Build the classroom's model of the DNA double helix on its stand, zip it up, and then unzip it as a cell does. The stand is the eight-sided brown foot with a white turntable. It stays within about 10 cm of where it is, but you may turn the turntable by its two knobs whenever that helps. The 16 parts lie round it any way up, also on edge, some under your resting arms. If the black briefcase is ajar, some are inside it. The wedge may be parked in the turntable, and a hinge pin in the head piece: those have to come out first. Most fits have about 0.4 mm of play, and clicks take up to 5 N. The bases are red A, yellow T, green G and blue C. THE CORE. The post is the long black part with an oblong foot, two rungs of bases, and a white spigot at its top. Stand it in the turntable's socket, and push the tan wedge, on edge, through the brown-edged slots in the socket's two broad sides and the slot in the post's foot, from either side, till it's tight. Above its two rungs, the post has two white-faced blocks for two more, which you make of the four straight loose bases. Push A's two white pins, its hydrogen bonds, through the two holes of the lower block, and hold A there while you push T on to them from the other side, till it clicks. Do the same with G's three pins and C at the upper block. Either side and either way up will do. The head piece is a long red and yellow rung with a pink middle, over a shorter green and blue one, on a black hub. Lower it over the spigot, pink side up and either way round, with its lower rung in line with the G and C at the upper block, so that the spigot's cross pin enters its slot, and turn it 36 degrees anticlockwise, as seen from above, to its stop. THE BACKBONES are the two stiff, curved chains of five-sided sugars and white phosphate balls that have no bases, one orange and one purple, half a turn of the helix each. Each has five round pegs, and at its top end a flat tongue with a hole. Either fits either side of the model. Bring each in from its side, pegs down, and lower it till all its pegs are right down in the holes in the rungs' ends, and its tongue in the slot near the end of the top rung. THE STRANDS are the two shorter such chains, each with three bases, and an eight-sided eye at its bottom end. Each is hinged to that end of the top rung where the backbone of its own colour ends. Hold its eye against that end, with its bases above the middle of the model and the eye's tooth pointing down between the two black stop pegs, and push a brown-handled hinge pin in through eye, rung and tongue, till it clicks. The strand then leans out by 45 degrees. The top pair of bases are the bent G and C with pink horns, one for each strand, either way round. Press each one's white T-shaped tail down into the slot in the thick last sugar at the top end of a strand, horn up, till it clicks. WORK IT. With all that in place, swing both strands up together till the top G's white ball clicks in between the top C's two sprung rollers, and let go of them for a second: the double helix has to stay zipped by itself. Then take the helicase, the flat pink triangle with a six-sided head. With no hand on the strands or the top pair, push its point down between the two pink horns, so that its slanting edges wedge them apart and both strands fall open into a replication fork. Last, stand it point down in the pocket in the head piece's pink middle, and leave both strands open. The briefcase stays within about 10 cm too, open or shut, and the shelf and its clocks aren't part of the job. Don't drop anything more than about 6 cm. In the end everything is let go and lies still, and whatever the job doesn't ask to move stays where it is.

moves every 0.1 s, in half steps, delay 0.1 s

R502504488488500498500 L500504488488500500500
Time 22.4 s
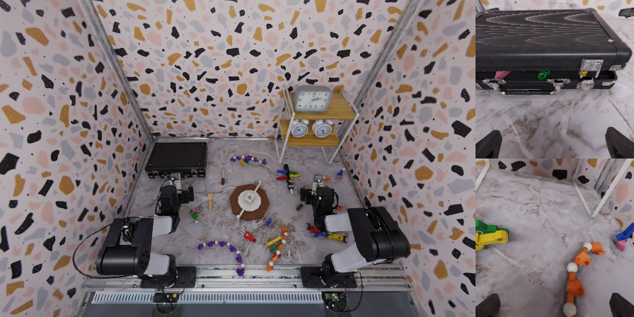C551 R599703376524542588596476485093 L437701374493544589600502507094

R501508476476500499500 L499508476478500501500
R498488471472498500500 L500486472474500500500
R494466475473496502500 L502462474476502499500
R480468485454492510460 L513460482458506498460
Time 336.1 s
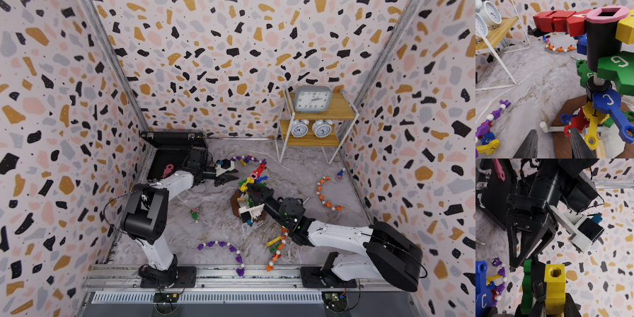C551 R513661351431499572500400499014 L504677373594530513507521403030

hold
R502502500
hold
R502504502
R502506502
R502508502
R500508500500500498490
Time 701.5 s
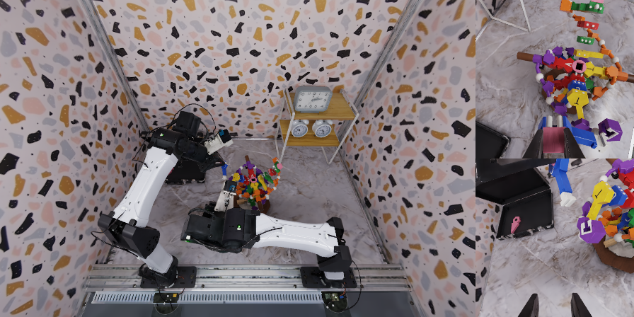C551 R484651326482559579594534496027 L490642361564573524535500406019

R485524506514500488500 L511512455504538488490
R497508506513502492500 L508506459504530488490
R503500505511502494500 L507496465503522490490
R508502503509502493500 L507490467501514490490
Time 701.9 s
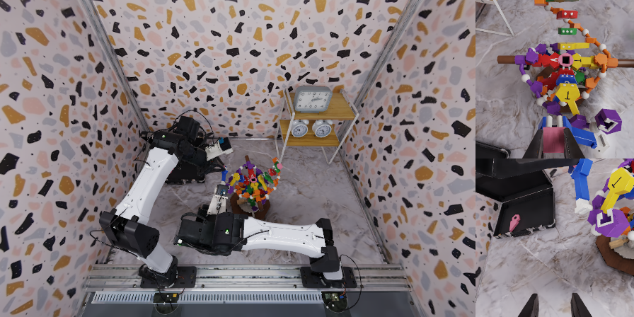C551 R481654326483557580595532497027 L490646359568572516522502402019

R510504503509502493500 L506486473499510492490
R510504503509504491500 L506486475497508492490
R510500503507502493500 L505486477497506492490
R506498501505502497500 L505488477495504493490
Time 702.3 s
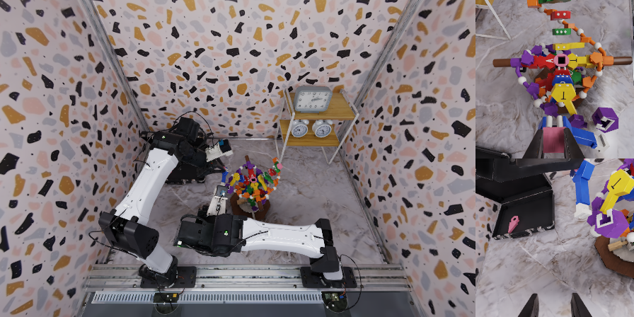C551 R481654327484555582595531498027 L491646358569571516519503402019

R504500501 L503488478497504493490
L503494482
L502498488
L501504496
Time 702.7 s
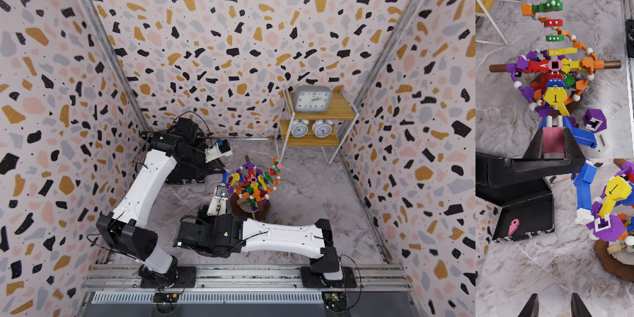C551 R482653327485554583595530498027 L491644356571569514517502402019

L500506500
L500504502
L500504502
hold
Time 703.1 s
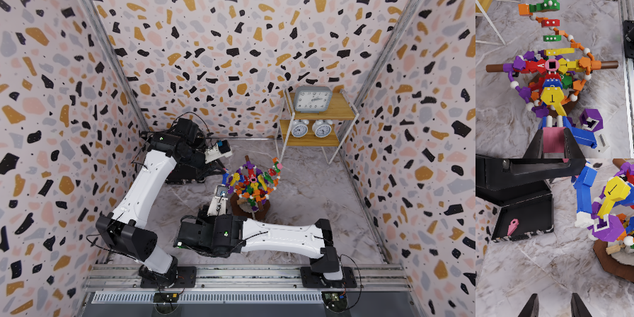C551 R482654327485554583595530498027 L491644355572568513517501401019

L500502502
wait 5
L503506505504498503490
L509510505508494503490
L509508505508494503490
L511500508508496503490
L513494508508498501490
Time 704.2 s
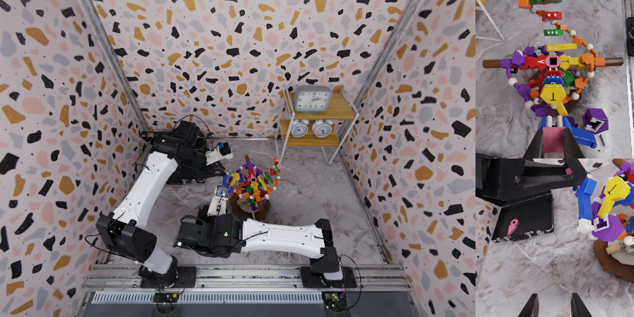C551 R482654327485554583595530498027 L492647355571569514518501402019

L511496506
L509496505
L505496505
L506496503
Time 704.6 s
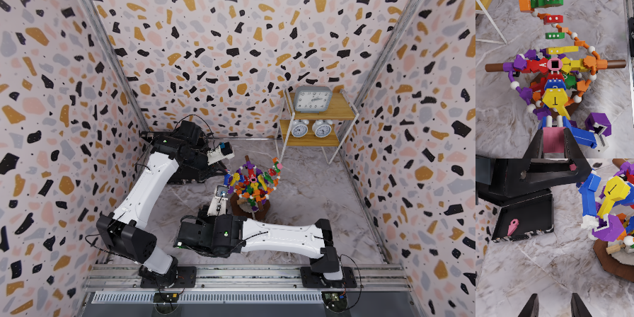C551 R482654327485554583595530498027 L493647356571569515518503402019

L504496503
L504496503
L504496503
L502496502
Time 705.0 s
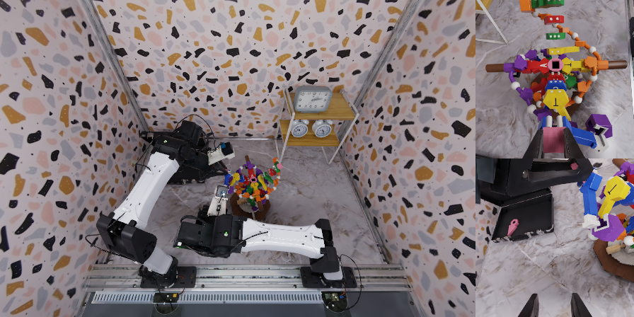C551 R482654327485554583595530498027 L493647356570569515519503402019

hold
hold
hold
hold
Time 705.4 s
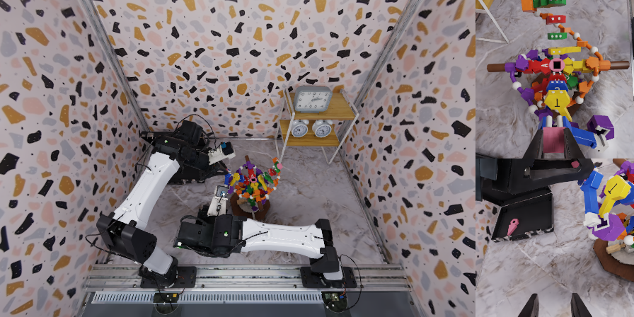C551 R482654327485554583595530498027 L493647356570570516519504402019

hold
hold
L500496498
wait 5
L502502498498502500490
L505502497
L505502497
L504502499
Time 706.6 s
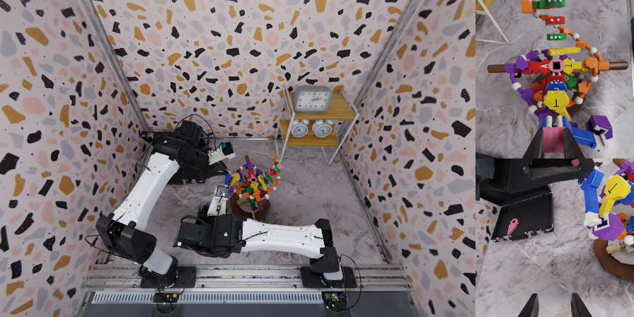C551 R482654327485554583595530498027 L493647356570569516519504402019

hold
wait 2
L504502501496502501490
L504504499
L506506501
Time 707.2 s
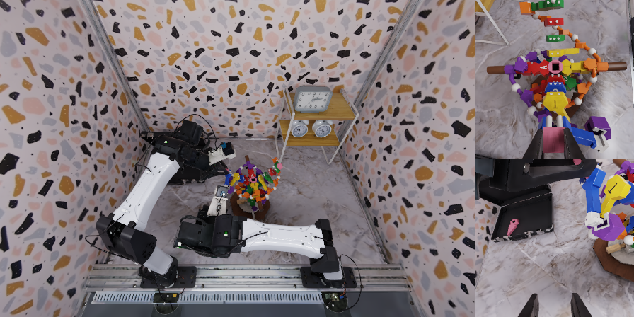C551 R482654327485554583595530498027 L494646356570569516518505402019

L506516501493502503490
L506518503493502503490
L506516503493502503490
L504516503494502501490
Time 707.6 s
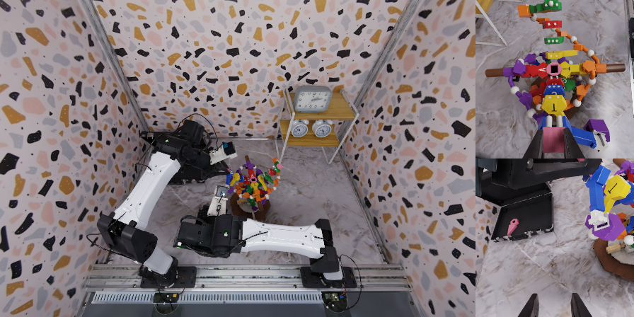C551 R482654327485554583595530498027 L495646356570569515517504402019

L506516503494502501490
L504516503494502501490
L506516503494502501490
L504514503494502501490
L504514503
L504514503
L504514503
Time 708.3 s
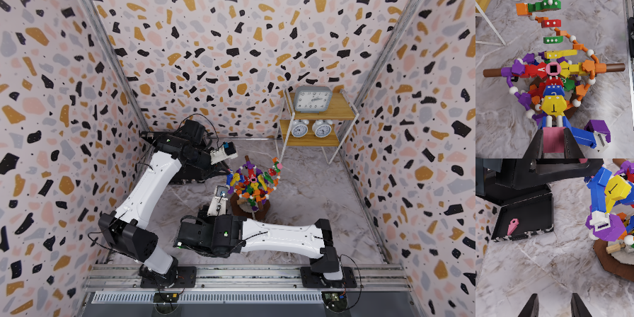C551 R482654327485554583595530498027 L495646356570570514517503401019

L503512505
L501510504
L501508506
L499508504
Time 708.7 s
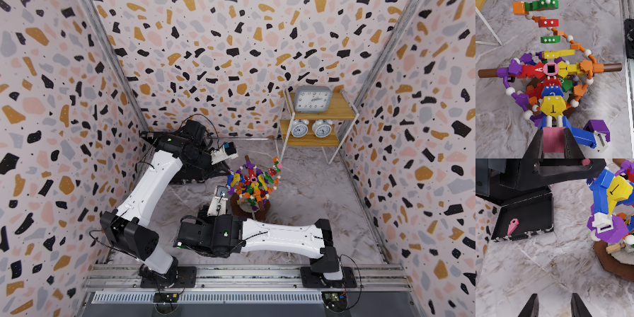C551 R482654327485554583595530498027 L496647355571570512516500401019

L499508504
L499508506
L499508506
L499506504
L499506504
L499506504
L499506504
L499506504
L499506504
L499506504
L499504504
L499504504
L499502504
L499502504
L499502504
L499502504
L499502504
L499502504
L499502504
L499502504
L495494505
L489486506502498498490
L483484504508492497490
L480484501515486496490
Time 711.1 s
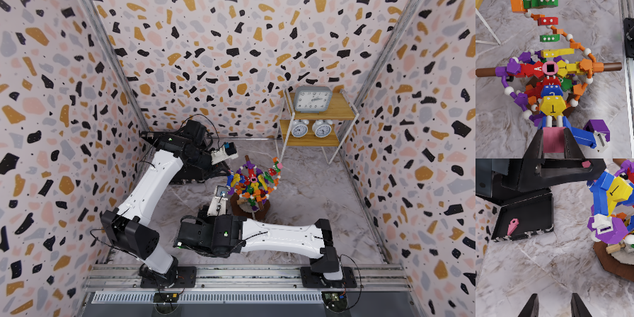C551 R482654327485554583595530498027 L496648355571570511516500401019

L480484499517484496490
L485476492511488494490
L490470488507492495490
L492474487503496496490
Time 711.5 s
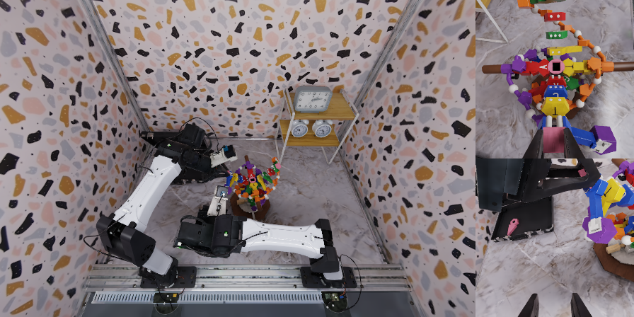C551 R482654327485554583595530498027 L494650356570570518519506402019

L492474485501496496490
L490474486501496496490
L490474486501496496490
L490474486501496496490
L490474486501496496490
L492476485
L492476485
L494480487
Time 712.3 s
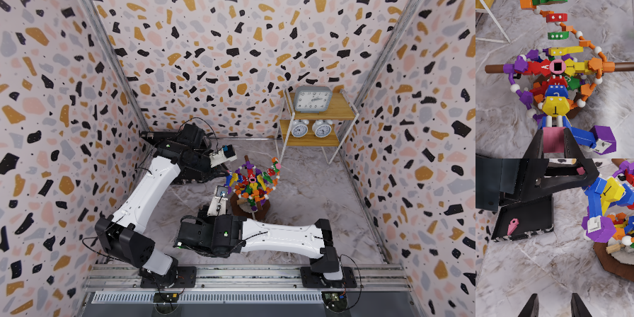C551 R482654327485554583595530498027 L494649356569569519520506402019

L495486489
L499492494
L503496496
L504498499
